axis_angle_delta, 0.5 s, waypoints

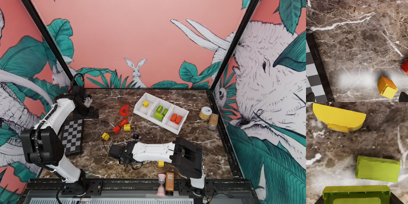R 147 34 67, 32 0 -95, -9 -100 -3, 62. L 358 324 152, 22 1 -98, 3 -100 0, 91. Camera -118 -61 887, 63 -1 -77, 0 -100 1

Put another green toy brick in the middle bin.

right position: 17.1 -10.0 6.5; rotation: -0.22 0.19 0.96 35.4; gripper: 2.1
left position: 0.0 0.0 0.0
